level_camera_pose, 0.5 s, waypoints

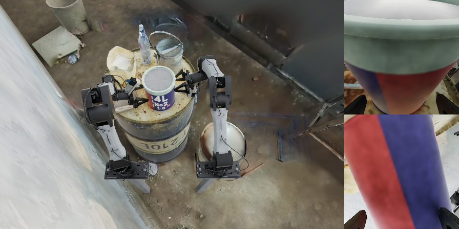R 10 857 627, -95 26 -18, 11 -28 -95, 92. L -157 873 580, 91 31 27, 30 -5 -95, 92. Camera 1842, -1 89 46, 100 1 0
R502714407405526482511472405092 L461718395591531527530495405092

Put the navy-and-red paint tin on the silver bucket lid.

R503713406406527481512475404092 L460714397591531528530500405092
